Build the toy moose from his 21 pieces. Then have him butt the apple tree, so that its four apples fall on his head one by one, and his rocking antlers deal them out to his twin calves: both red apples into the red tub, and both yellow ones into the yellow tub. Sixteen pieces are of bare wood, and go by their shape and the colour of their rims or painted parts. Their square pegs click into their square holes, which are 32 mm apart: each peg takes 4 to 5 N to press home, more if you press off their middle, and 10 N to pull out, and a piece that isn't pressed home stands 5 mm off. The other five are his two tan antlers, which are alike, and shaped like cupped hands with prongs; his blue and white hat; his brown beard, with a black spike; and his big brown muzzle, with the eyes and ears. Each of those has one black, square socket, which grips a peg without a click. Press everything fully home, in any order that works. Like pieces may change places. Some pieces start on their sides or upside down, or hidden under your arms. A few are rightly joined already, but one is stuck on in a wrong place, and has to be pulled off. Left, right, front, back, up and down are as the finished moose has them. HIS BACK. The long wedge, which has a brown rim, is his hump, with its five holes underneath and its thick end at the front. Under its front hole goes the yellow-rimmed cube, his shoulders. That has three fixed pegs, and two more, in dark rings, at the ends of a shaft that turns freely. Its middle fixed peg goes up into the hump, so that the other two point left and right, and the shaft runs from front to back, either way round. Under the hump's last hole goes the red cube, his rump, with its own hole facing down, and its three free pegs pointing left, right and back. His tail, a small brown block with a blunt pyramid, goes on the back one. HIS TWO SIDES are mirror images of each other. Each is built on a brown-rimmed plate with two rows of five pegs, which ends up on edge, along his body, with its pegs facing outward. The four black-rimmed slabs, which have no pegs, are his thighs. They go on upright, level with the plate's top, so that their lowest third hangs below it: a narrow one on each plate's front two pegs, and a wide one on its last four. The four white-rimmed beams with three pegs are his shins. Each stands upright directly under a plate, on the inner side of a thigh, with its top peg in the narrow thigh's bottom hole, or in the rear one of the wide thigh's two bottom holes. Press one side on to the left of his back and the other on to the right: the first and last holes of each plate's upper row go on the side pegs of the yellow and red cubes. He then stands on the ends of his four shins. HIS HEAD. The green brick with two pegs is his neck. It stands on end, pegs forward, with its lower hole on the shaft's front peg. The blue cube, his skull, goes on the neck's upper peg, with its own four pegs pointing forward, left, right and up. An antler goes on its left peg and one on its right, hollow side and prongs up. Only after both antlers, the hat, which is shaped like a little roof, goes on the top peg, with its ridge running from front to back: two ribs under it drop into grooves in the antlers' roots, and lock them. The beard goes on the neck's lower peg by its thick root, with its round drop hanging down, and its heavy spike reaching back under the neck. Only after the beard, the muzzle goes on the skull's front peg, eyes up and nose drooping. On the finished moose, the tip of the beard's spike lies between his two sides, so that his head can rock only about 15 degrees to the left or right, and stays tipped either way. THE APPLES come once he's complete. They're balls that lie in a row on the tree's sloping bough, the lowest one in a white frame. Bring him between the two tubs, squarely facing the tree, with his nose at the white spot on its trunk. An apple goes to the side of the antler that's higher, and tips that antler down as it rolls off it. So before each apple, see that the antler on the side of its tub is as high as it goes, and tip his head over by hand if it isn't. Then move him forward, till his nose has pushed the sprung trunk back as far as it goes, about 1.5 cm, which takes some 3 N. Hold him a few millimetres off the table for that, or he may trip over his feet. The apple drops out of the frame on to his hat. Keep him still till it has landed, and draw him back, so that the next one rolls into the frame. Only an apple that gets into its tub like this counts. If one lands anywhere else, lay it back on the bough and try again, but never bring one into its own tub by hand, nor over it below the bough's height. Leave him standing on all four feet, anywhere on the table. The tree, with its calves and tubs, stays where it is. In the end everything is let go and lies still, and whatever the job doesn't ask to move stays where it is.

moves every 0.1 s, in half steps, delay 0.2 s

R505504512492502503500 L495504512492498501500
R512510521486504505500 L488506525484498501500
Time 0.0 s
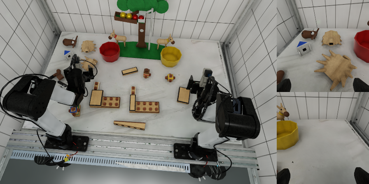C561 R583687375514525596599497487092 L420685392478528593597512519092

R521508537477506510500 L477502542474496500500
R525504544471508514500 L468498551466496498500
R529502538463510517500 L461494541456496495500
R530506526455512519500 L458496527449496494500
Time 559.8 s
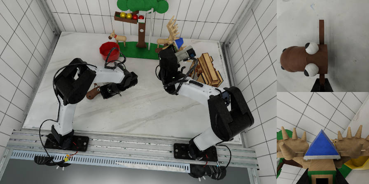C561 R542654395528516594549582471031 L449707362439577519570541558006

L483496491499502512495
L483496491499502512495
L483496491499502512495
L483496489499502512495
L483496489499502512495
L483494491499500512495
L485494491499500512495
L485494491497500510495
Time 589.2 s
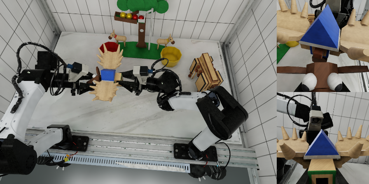C561 R480641343403477504508486599031 L461646342593533515513507401040

L501496510506500504490
L501496510506500504490
L501496510506500504490
L501496510506500504490
L501496510506500504490
L499496510506500504490
L499498508506500504490
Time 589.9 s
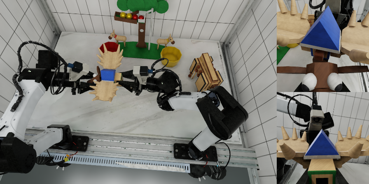C561 R480641343403477504508486599031 L461646342593533514512508401040

L498500506504498504490
L498502504
L498502504
L498504504
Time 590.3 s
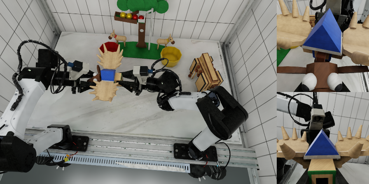C561 R480641343403477504508486599031 L461645343593533515512509401040

L498504502
L498504502
L498504502
L498504502
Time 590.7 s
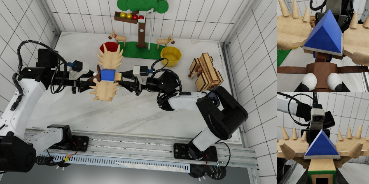C561 R480641343403477504508486599031 L461645343593533515512510401040

L498504502
L496504502
L496504500
L498504500
L498504500
L496504500
L496506498498498502490
L502506498498500502490
L508506497498504502490
L510506499498506502490
L508506501
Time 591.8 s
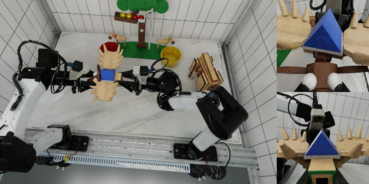C561 R480640343403477504508486599031 L462645343593533514511510401040

L504504504500504502490
R500500498 L504502504
L504502504
hold
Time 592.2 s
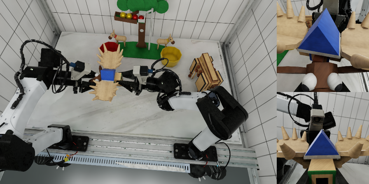C561 R480640344403477505508486599031 L463646343594533512509509401040

L502500502
R500502496 L502498504
R498504494498496500490 L502494506
R497506492 L500490506502500500490
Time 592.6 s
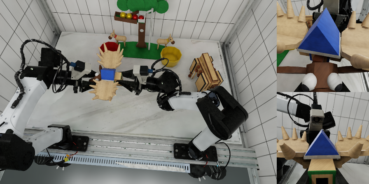C561 R480640344403477505509486599031 L463646343594533512509510401040

R497510490498494496490 L500488506
R495516488496492494490 L501486508
R493522486493490492490 L501486508504500498490
R493528482491488491490 L500484506
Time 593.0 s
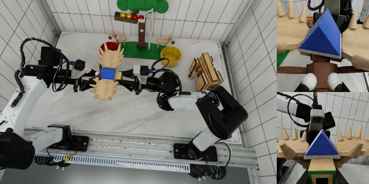C561 R480640344403476506509485598031 L463645344593534512509511401040

R495522486493490492490 L500490502
R497514492496494494490 L500494500
R500510496496496496490 L500498500500500498490
R500504498498498498490 L500500498498500500490
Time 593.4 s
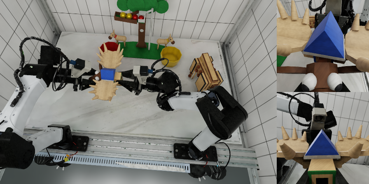C561 R479640344403476505509485599031 L463644344593534512509511401040

R500502498 L500502498
R500504498
R500504498
R500504498
R500504496
R500504498
R500504498
R500504498
R500504498
R500504498
R500502498
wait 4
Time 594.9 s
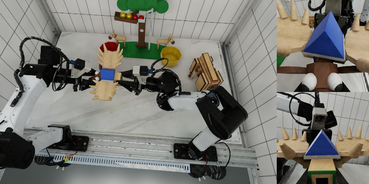C561 R479640344403477505508485599031 L463644344593534512509510401040

R497516492496494494490 L502492502504502498490
R493530484491490491490 L504484504508504495490
R493530486491490491490 L506492502504508506490
R493530486491492491490 L506500500503512516490
R493530486491492491490 L504498500506516524490
R493528484491492493490 L504496498508520525490
R491528483491490493490 L502496494508522527490
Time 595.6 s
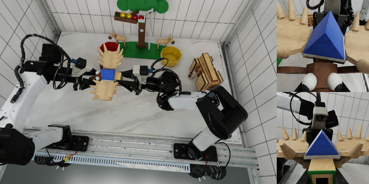C561 R480640344403477505508486599031 L463645345591541508504510401040

R491528483491490493490 L502496494508524529490
R491524483493492492490 L504490496510522525490
R493520484496494494490 L506486500512522521490
R491514489498496496490 L512488493507514510490
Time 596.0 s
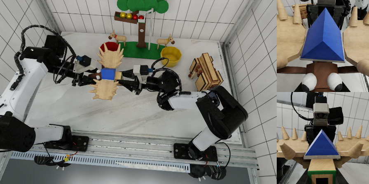C561 R480640344403477505508487599031 L463644345585553501494513401040

R491508491498496498490 L515488487502506500490
R487512489496496496490 L521484482499504492490
R483518485496494494490 L523478482501506486490
R481520485494496494490 L523478482499504484490
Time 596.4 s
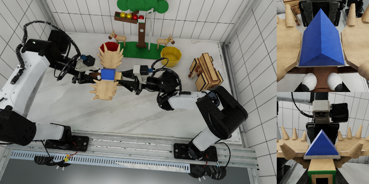C561 R480640344403477504508487599031 L464644345581558498488513402040

R479524484493498492490 L525476480499504482490
R479522484493496490490 L527474480501508484490
R481522485493494488490 L529472482501514486490
R481524489491492491490 L531470486501518482490
